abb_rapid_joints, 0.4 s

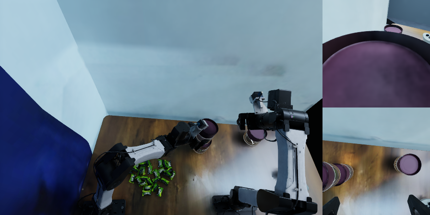R joints -12 76 98 -83 -5 -11, 277 -352 303, 48 0 -88, -1 -100 0, 95. L joints -56 112 73 18 12 3, 294 -181 163, 34 -87 -36, -93 -37 2, 80. Camera -92 46 959, 57 -2 -82, -4 -100 0
T_ROB_R: MoveAbsJ [-12.4,76.4,97.7,-83.1,-5.4,-10.6], vmax, fine, tool0;
T_ROB_R: g_MoveTo 94.5;
T_ROB_L: MoveAbsJ [-55.7,112.3,73.0,17.8,12.1,3.5], vmax, fine, tool0;
T_ROB_L: g_MoveTo 80.5;

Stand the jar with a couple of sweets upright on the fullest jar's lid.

T_ROB_R: g_MoveTo 94.6;
T_ROB_L: MoveAbsJ [-55.6,114.5,71.8,23.2,13.0,4.4], vmax, fine, tool0;
T_ROB_L: g_MoveTo 39.9;
